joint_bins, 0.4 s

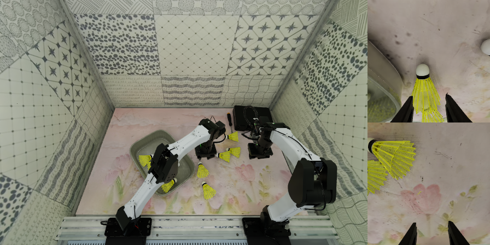R joints 0 93 72 -67 0 0, 292 -306 112, 2 -2 -100, 0 -100 2, 40. L joints -49 141 137 -89 2 -54, 302 -47 83, -8 1 -100, 9 -100 -2, 40. Camera -106 62 878, 63 0 -77, 0 -100 0

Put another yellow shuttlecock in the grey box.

128 128 128 128 128 128 112 122 125 94 151 108 120 114
